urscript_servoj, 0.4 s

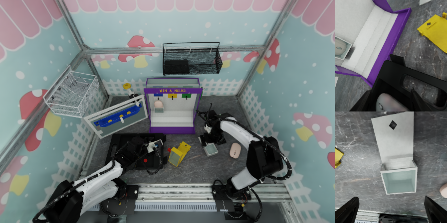R joints 18 92 66 -68 -2 9, 245 -220 87, -8 1 -100, 15 -99 -3, 91. L joints -35 55 18 4 2 43, 248 126 103, 67 -51 -54, -74 -39 -55, 54. Camera -126 37 881, 62 1 -78, 0 -100 -1
servoj([0.3165, 1.6036, 1.1508, -1.1886, -0.0349, 0.1580]) # right
rq_move(2) # right
servoj([-0.6141, 0.9591, 0.3198, 0.0730, 0.0404, 0.7429]) # left
rq_move(106) # left

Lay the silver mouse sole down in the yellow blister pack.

servoj([0.2849, 1.5228, 1.0315, -1.0868, -0.0046, -0.0363]) # right
rq_move(1) # right
servoj([-0.6625, 1.0641, 0.5153, -0.2368, -0.1553, 0.4127]) # left
rq_move(92) # left
